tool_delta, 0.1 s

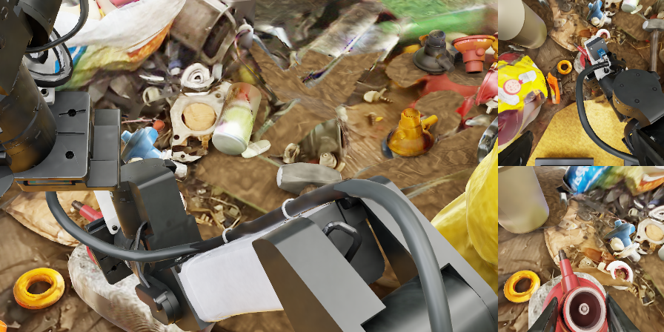R -118 603 537, -41 50 77, 82 -17 54, 43. L -145 387 391, -2 88 48, 100 -1 7, 92. Camera 735, 4 69 73, 100 -6 0

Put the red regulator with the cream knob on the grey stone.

R479495501501496501457 L500500500500500500500
